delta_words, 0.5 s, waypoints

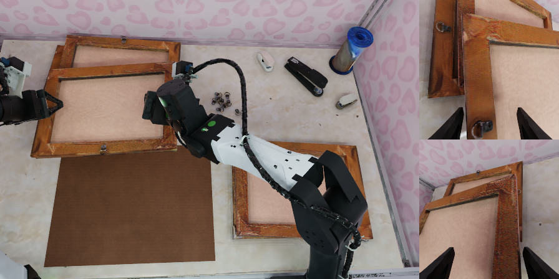R -50 710 446, -37 58 72, 91 40 15, 85. L -337 757 439, 43 75 51, 88 -48 -4, 65. Camera 863, 8 90 43, 100 -9 0

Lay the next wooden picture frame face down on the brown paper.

R left 13 up 43 near 113 tipaway 2 ccw 4 tipleft 6 close 1 L right 80 up 39 near 110 tipaway 4 cw 5 tipright 8 close 1
